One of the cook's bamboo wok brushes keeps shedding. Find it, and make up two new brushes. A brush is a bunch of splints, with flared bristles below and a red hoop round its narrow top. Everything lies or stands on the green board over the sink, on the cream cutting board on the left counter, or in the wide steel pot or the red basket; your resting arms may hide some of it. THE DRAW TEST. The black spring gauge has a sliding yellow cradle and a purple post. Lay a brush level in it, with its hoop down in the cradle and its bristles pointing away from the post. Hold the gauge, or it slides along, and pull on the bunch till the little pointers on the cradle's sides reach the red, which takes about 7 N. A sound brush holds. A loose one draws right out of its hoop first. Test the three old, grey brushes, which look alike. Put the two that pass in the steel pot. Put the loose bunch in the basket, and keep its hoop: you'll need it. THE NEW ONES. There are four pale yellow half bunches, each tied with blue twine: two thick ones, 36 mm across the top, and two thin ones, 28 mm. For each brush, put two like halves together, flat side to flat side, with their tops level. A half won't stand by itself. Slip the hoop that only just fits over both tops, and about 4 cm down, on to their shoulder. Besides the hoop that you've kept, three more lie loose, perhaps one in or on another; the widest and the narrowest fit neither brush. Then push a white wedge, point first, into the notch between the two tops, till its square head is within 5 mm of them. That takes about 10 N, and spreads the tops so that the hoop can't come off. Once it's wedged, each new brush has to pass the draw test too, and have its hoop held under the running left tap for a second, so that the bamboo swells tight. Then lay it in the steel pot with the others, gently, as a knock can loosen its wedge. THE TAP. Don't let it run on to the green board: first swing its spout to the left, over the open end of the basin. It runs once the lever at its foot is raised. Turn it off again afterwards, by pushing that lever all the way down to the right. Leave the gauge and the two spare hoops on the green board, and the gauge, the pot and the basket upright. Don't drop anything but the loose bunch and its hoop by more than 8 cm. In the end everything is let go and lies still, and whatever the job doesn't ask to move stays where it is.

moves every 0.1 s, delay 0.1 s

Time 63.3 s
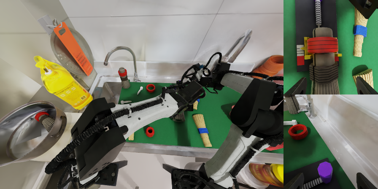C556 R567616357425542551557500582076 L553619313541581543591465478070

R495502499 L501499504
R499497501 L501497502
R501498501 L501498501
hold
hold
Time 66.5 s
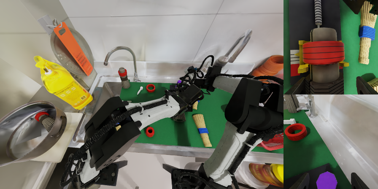C556 R561622360423540550555499584060 L556627316540581543592465479070

R497513497 L495513498
R498512497 L496510499
R498507498 L497506500
R499503499 L498503501
R500499500 L499502500
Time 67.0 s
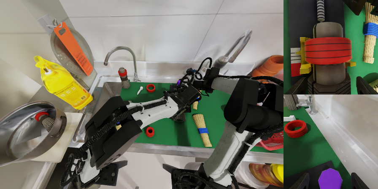C556 R561626359423541550555501584060 L556630315541581542591465480070

hold
hold
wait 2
R500499500500500500460 L499500499500500501460
R500498500500500500460 L499500499500500501460
R500498500500500500460 L499500499500499501460
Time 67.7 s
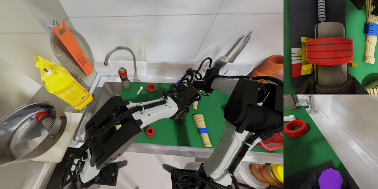C556 R561626359424541550555501583034 L555630315541582541591465480052

R500499500500500500475 L499500500500499501460
R500499500500500500475 L499500500500500501460
R500499500500500500475 L499500500500500501460
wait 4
L499500494
L498499487500500500490
L496500483
L494500482
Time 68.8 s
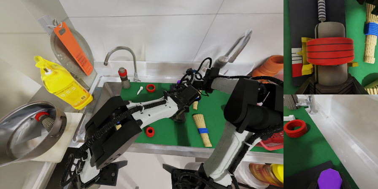C556 R561626359424541550555501583026 L555630315541581541591465480052

L494501479
L494502479
L493502479
L493502478
L492503476498501502490
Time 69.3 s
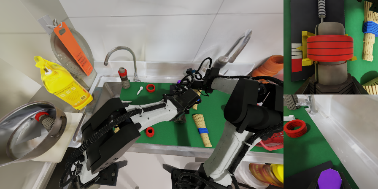C556 R561626359424541550555501583026 L555630313541580544591463481052

L492504475498502503490
L492503479498502503490
L493502483498502503490
L494502485497502502490
L494502485497502502490
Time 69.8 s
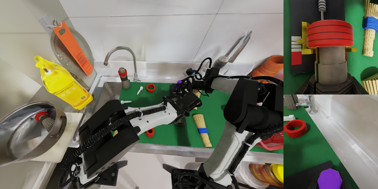C556 R561626359424541550555501583026 L555630311541580544591463481052

L494502485498502502490
L494502485498502503490
L494502487498502503490
L495501489498502502490
L495502489498502502490
L495501491498501502490
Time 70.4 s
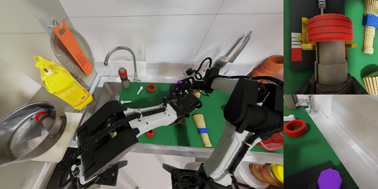C556 R561626359424541550555501583026 L554630309542580544591463480052

L497501494
L498500497
L498500497
L497499492
L496498487
